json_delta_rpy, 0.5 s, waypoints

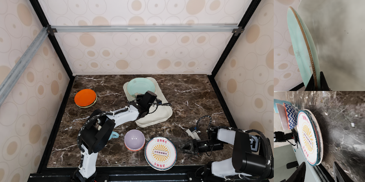R 141 -201 45, 3 84 -54, 5 -54 -84, 48. L 439 21 124, 82 0 -57, -57 0 -82, 8. Camera -116 67 894, 62 -2 -78, -2 -100 1

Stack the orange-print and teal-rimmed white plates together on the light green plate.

{"right": {"position": {"x": -9.0, "y": 4.2, "z": 7.6}, "rotation": {"roll": 2.5, "pitch": 2.7, "yaw": -0.7}}, "left": {"position": {"x": 0.0, "y": 0.2, "z": 0.1}, "grip": 0.00}}
